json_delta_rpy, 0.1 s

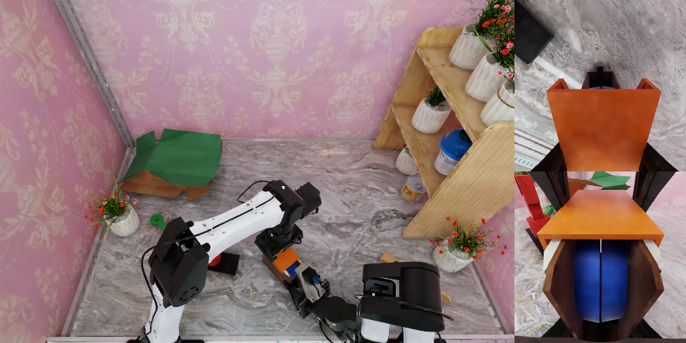R 178 -29 45, 75 60 -28, 62 -78 0, 44. L 233 15 114, 0 1 -100, 62 -78 0, 62. Camera -117 69 891, 62 0 -78, 0 -100 0

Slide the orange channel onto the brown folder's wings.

{"right": {"grip": 0.42}, "left": {"position": {"x": -2.0, "y": -1.6, "z": 0.0}, "grip": 0.56}}
